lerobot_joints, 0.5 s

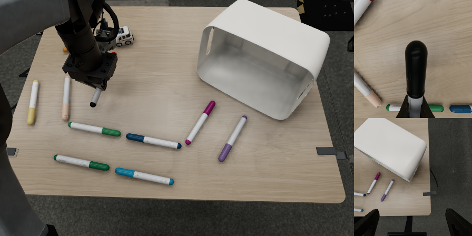R joints -13 78 99 -84 -6 -10, 278 -277 314, 47 1 -88, -2 -100 -2, 92. L joints -6 118 90 -64 -1 4, 379 195 59, -3 2 -100, -17 -98 -1, 13. Camera 45 -12 567, 44 3 -90, 3 -100 -2
{"right_j1.pos": -13.3, "right_j2.pos": 77.5, "right_j3.pos": 98.5, "right_j4.pos": -83.6, "right_j5.pos": -6.4, "right_j6.pos": -10.4, "right_grip.pos": 100, "left_j1.pos": -5.6, "left_j2.pos": 117.6, "left_j3.pos": 90.3, "left_j4.pos": -64.3, "left_j5.pos": -0.7, "left_j6.pos": 4.3, "left_grip.pos": 15}

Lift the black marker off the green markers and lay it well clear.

{"right_j1.pos": -13.3, "right_j2.pos": 77.5, "right_j3.pos": 98.5, "right_j4.pos": -83.6, "right_j5.pos": -6.4, "right_j6.pos": -10.4, "right_grip.pos": 100, "left_j1.pos": -5.8, "left_j2.pos": 123.0, "left_j3.pos": 92.2, "left_j4.pos": -60.7, "left_j5.pos": -0.3, "left_j6.pos": 4.4, "left_grip.pos": 0}
